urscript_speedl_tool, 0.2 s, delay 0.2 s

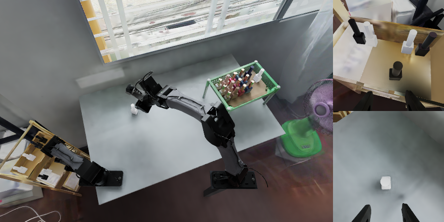R -145 840 492, -59 76 26, 38 -1 92, 43. L -666 1290 296, -78 62 11, 12 -2 99, 44. Camera 962, -1 88 47, 100 1 0

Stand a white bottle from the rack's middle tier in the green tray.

speedl(in_tool([0.009, -0.006, 0.059, 0.00, 0.00, 0.00]), a=5) # right
rq_move(134) # right
speedl(in_tool([0.009, 0.027, 0.085, -0.05, 0.04, -0.18]), a=5) # left
rq_move(133) # left
